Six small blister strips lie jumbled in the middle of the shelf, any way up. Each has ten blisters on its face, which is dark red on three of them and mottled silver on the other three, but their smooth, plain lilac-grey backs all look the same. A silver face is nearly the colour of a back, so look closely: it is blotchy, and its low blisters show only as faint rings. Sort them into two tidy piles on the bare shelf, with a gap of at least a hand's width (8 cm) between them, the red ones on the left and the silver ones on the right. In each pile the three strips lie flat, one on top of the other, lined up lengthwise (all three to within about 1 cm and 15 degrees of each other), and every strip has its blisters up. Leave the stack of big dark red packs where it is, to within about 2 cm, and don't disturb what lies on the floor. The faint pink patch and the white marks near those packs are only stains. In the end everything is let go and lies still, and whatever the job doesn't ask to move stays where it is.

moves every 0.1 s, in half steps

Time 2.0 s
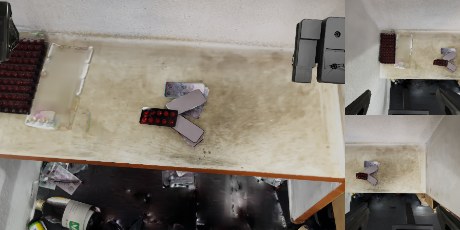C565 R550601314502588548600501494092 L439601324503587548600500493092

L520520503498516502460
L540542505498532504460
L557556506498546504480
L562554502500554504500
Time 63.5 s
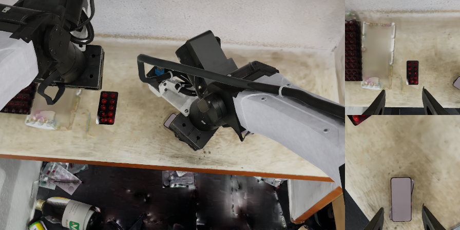C565 R506667323472593522560499580050 L461648337502593536600501492050

R501506492
R504504496
R504502496
R504502498
R504502498
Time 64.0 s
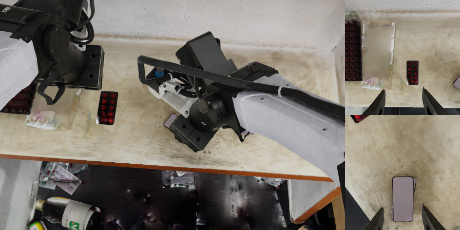C565 R506668323471594521559500581050 L461648337502593536600501492050

hold
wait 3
R502506502
R502512502
R504516502
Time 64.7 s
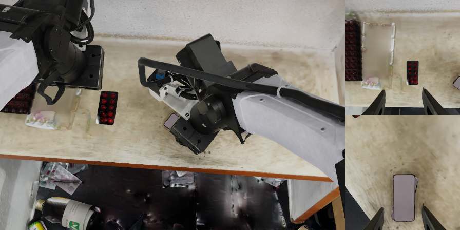C565 R507670322472594519559501581050 L461648337502593536600501492050

R502516504
R500514506
R501508508
R501504508
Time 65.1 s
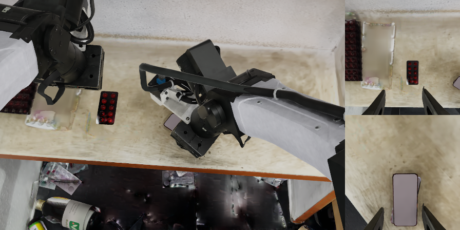C565 R507672321472594519559501581050 L461648337502593536600501492050

R499500508
R499498508
R499498508
R499498508
R498498506
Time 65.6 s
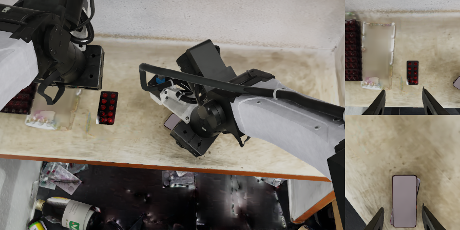C565 R507672322472594520559501581050 L461648337502593536600501492050

hold
hold
hold
R500500502500502502460
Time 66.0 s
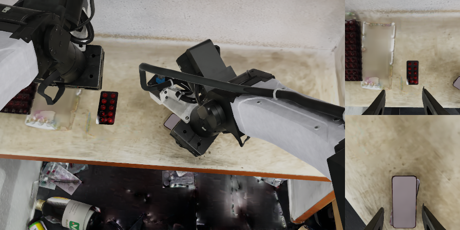C565 R507672322472594520559501581040 L461648337502593536600501492050

R500500502500502502460
R502500500500502500471
R502500498498502500471
R502500500498500500471
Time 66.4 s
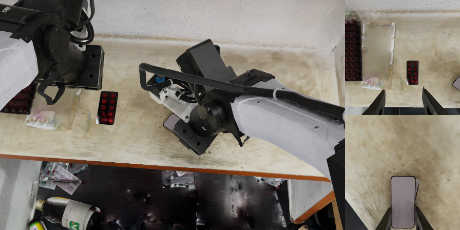C565 R506672322471594520559500581030 L461648337502593536600501492050

hold
hold
hold
hold
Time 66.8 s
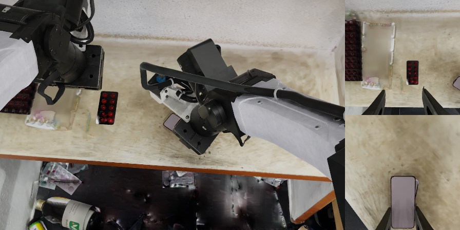C565 R507672322471594520559501581030 L461648337502593536600501492050

R500476500 L510496501497500488511
R500452500 L520492503494500476511
R496438506497508512490 L530492506494500466505
R491430515496516526490 L535488512493496460500
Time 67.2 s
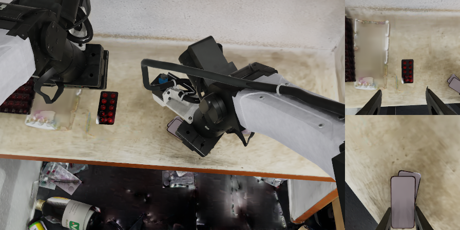C565 R509671319473595513560506580030 L463648337510594533599492492060

R484422525495522538490 L539490511493496456500
R480416525493524545490 L543488511493496454500
R478418524489526547490 L543488511493496454500
R477420522489526547490 L545486513495496454500
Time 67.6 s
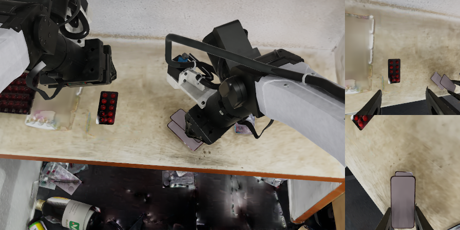C565 R509665321458590510568524569030 L468648337528592529596473495060

R475422522487526547490 L545484515495496454500
R477422522487526547490 L543486513495496452500
R478422524487526549490 L543488511493496452500
R480422523487526549490 L542490505491496453500
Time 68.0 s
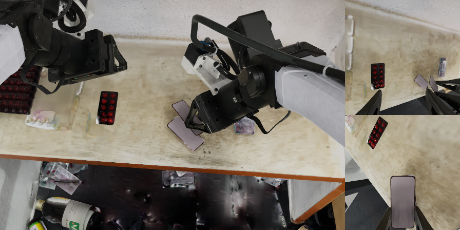C565 R509661323445583507571542556030 L473646340543585529590456497060

R480424523489524547490 L542496499489496453500
R481426519487524547490 L542500497487496453500
R483432517487524547490 L539506491485496455500
R487436513483524545490 L539506489483498455500
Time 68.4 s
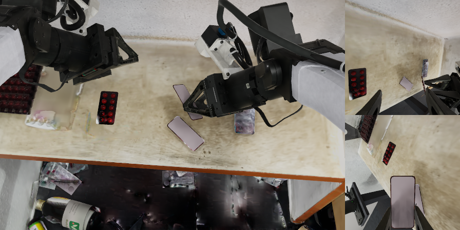C565 R508655328428569511566563541030 L479645342561574529577436500060

R488446503479524546490 L539504487483498453500
R490448501479524546490 L537504487483498453500
R492450499477524544490 L537504485481498453500
R492450499475524544490 L537504485481498453500
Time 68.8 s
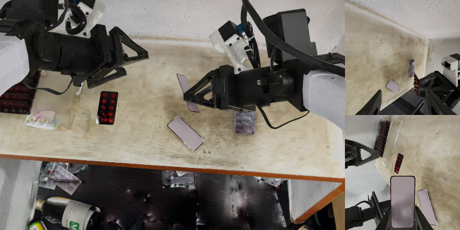C565 R508652330417554516556579526030 L484644343575560528562422502060

R492452497475524544490 L537502483479498453500
R494456494471522544490 L535504480477498453500
R495460492469522544490 L535504480477498453500
R497462492467522542490 L534504476475500454500
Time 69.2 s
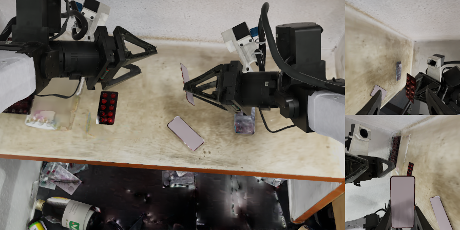C565 R507649332410536524540591514030 L489643344585543530544410503060

R497466488463522543490 L536506471471500454500
R497468490463522543490 L536508469469502454500
R499474490459522543490 L536510465465504454500
R499484490455522541490 L536514463461504457500
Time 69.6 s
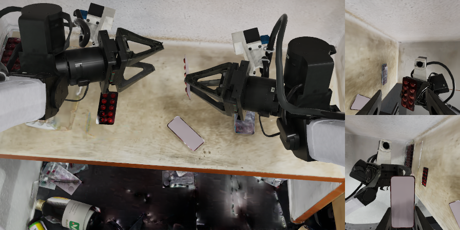C565 R507643332407517532520598505030 L494641344592522531523403501060

R501500492449522542490 L535518461459506457500
R502508496447524540490 L533520462457506459500
R500510500456518527490 L534526464454506471500
R500508504465512516490 L536528471455504485500
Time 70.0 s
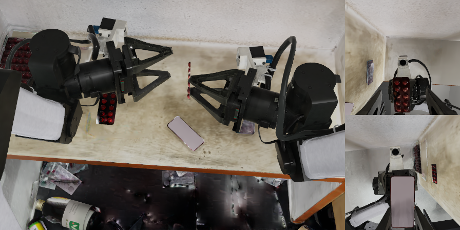C565 R508644331408507538502599486030 L499642341596507528504401509060

R496500504483508509490 L527518480470502494500
R496496502492506505490 L521512491484500497500
R496498500496504502490 L520510495490498499500
R496496500 L520512495492498499500
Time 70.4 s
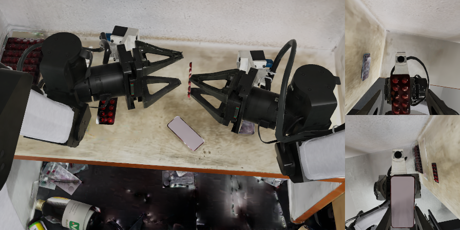C565 R508644331409507540499598480030 L503642339596507525503401516060

R496496500 L514510497494498500500
R496494500 L512512499494496500500
R498494500 L516510499494496500500
R498496500 L518510497
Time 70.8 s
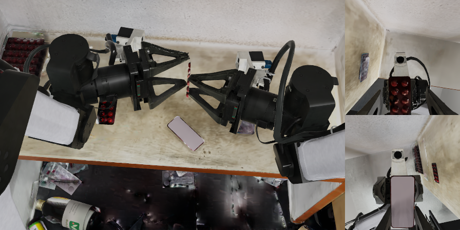C565 R507644331409507540499598479030 L506642338596507526502402517060

R500496500 L518510497
R500496498 L510510499
L506510500
L502508502
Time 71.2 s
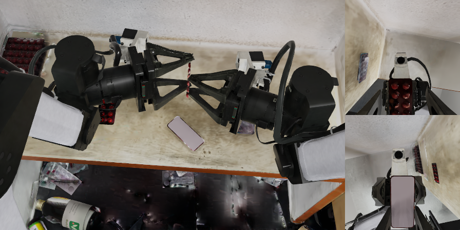C565 R507644331409507540499598479030 L507642338596507526502402518060

R500496500 L502508500
R500496500 L502508500
R500496500 L502508498
L502506498
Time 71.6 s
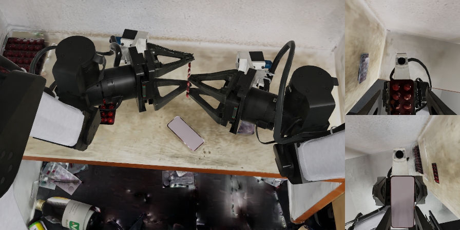C565 R507644331409507540499598479030 L507643338596507527502402519060

L500504498
R500496500 L500504498
L500504498
L500504498
L500504498
hold
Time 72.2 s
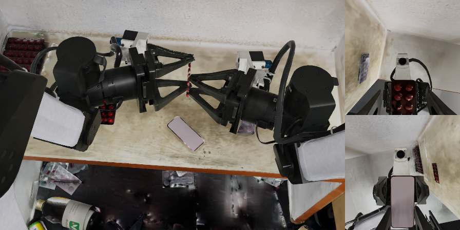C565 R507644331409507541499598480030 L507643338596508527502402519060

hold
hold
hold
L500500500500500500460
L500500500500500500460
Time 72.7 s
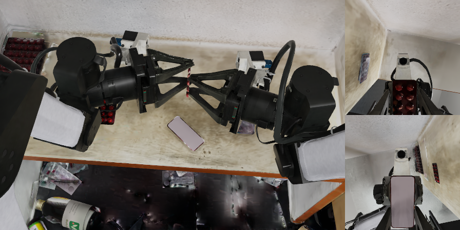C565 R507644331409507541499598480030 L507644338596508527502402519035

L500500500500500500462
L500500500500502500471
L500500500500502500471
L500500500500500500471
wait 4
R500498500500500500521
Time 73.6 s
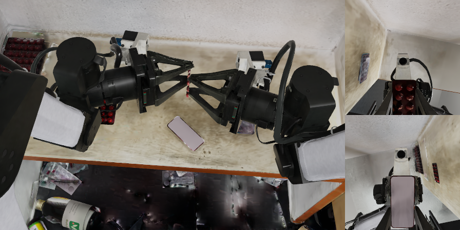C565 R507644331409507541499598480031 L507644338596508527502402519030

R500498500500500500521
R500498500500500500518
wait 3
R522502500 L488498501
R544502499 L476498502
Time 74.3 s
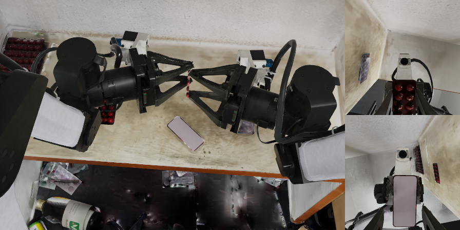C565 R509643331409507541499598481050 L507644338596508527502402520030

R548504497499498484500 L464502500503502516490
R539506491500496468500 L454506499506506532490
R530486494517490457500 L452478503531512540490
R529468508537486451500 L457446517557518540490
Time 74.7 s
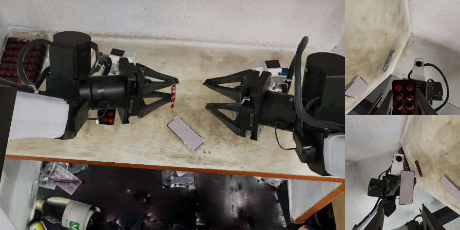C565 R515647328411528537514592465050 L500653336592531522521410539030

R531474516541486449500 L460446525563520542490
R533484520538488447500 L458460527559518546490
R538492523534490446500 L454472531557516548490
R540494525530492444500 L450476535556516550490
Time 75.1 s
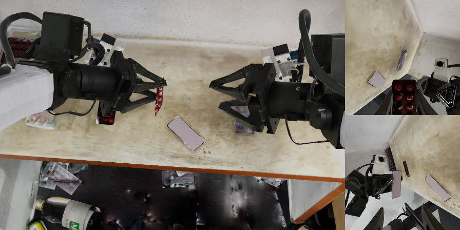C565 R519646327418548532540588473050 L494653335585550518545415527030

R542496527528492444500 L448480536550516551490
R542498525524492442500 L448482536546514553490
R542500523520492442500 L446484534542512553490
R542500523518494443500 L446486532538512554490
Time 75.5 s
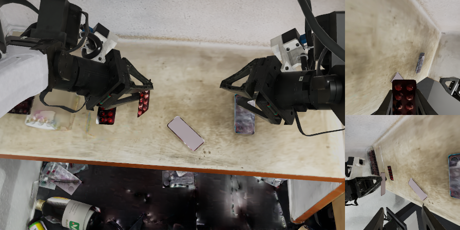C565 R526646328433567533564574480050 L487657335570569518568428515030

R539500519516494443500 L446488532536512554490
R539500517512494443500 L448490532534512554490
R539500517512494441500 L448490530530510556490
R539500517510494441500 L450490528528510556490
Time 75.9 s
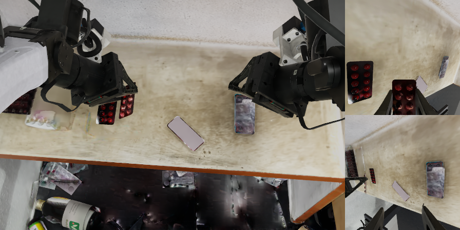C565 R530646329452582533583554486050 L479661336550584520585448506030

R541504515508496441500 L452492527528510556490
R545506517508496441500 L450494528528510556490
R545508517506498441500 L452496525526510556490
R545508515504498442500 L453500523522508557490
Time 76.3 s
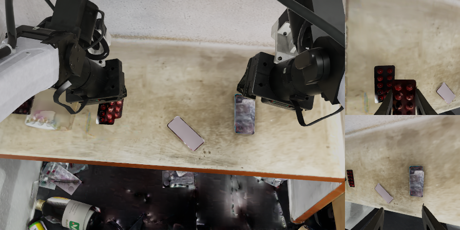C565 R535645329475590534595530491050 L473665338526593525596473498030

R545510515502498444500 L459506521520508555490
R543514515500500448500 L465512518518506551490
R537514513501500456500 L469514514515504541490
R525510512500502470500 L474522506508502530490
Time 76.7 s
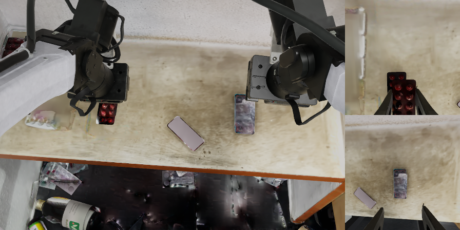C565 R539646330494593536599509493050 L470667340509594532600493493030

R517508511499502482500 L478522502503502518490
R511508509497502490500 L486522501501502510490
R505508508497502492500 L492520499500502506490
R503508508496502494500 L494520498
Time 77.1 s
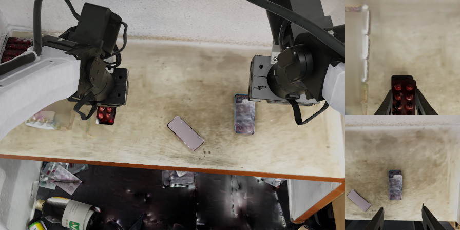C565 R541646330500593536600503493050 L468671340503594533600499493030

R501508508496500496500 L494520498
R500508506 L496514498
R500504502 L496508498
L496504498
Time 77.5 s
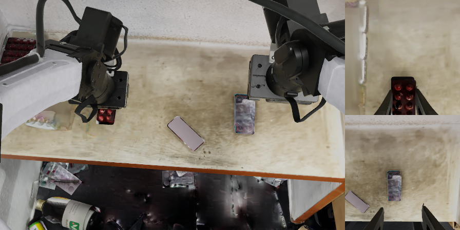C565 R541647331501594535600502493050 L468673340503594533600500493030

L496502500
L496502500
L496502500
L496502498
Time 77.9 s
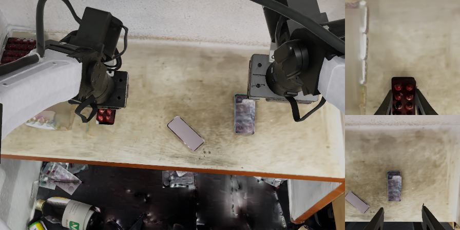C565 R541647331501594535600501493050 L468673340502594533600500493030

hold
hold
hold
hold
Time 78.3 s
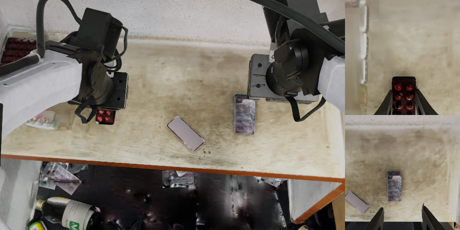C565 R541647331501594535600501493050 L467673340502594533600501492030

R473506490500486500500 L500500500500500500521
R447512482500470500500 L500500500500500500521
R426524475500456500500 L500480500500500500518
R424536469500452500500 L500460500
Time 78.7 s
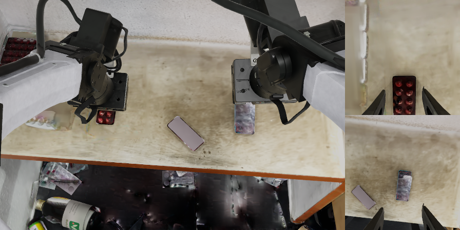C565 R533647330497593537600500508050 L467673338501595530600502492050

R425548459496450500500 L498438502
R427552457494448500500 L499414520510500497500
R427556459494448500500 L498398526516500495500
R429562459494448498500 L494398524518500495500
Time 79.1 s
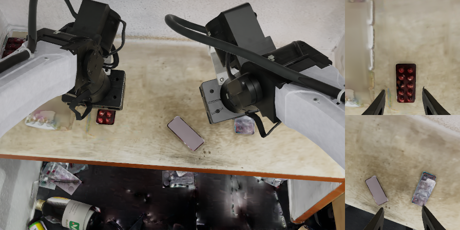C565 R520653327488592536594499534050 L466666336500596527600503491050

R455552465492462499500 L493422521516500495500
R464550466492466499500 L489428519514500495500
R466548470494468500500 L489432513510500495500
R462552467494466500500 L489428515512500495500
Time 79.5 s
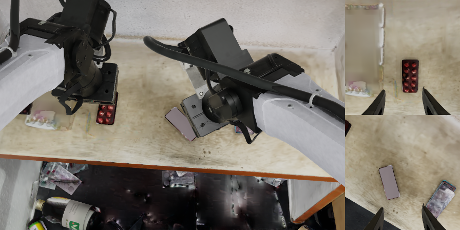C565 R513658325482593533586498551050 L464661336499596528600503491050

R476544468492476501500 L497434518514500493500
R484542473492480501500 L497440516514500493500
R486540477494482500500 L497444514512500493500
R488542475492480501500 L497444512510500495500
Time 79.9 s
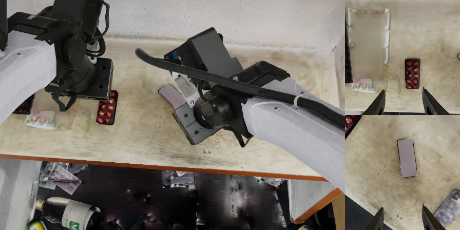C565 R510662324479593531581498559050 L462657336499596529600504491050

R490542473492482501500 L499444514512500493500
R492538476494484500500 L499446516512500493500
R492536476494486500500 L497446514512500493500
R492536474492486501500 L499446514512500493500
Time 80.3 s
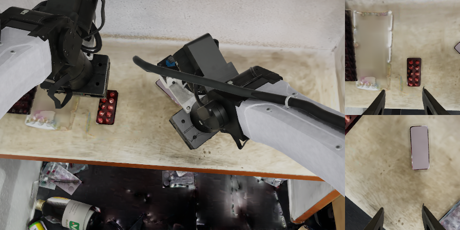C565 R508665323478593529576498564050 L461655336499596529600504491050

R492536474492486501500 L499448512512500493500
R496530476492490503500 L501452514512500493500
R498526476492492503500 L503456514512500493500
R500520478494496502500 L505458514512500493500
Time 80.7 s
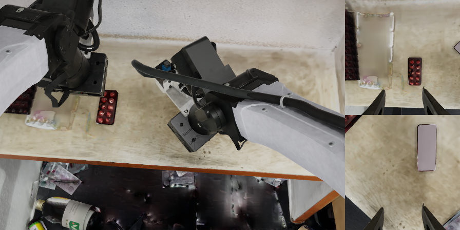C565 R507666323477593528574498568050 L460654336499596529600504491050

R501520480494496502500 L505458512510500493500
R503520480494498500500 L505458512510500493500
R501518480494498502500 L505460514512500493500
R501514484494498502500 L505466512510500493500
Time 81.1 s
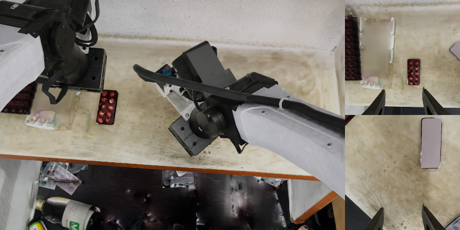C565 R508668321477594526573499568050 L461651337500595532600503491050

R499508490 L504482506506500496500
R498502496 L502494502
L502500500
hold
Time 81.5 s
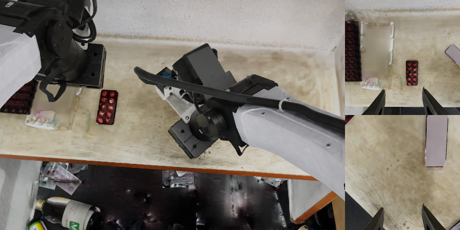C565 R507669320475594524573501569050 L461648338502594534600502491050

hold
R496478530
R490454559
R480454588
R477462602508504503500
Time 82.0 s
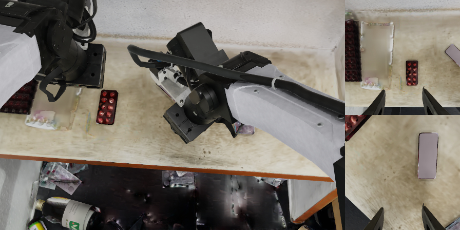C565 R505665327475594523572502569050 L461648338502594534600502491050

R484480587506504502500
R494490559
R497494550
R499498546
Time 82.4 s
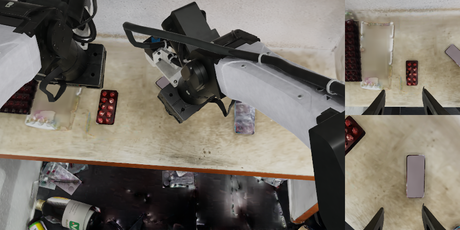C565 R503666335476594524573501569050 L461648338502594534600502491050

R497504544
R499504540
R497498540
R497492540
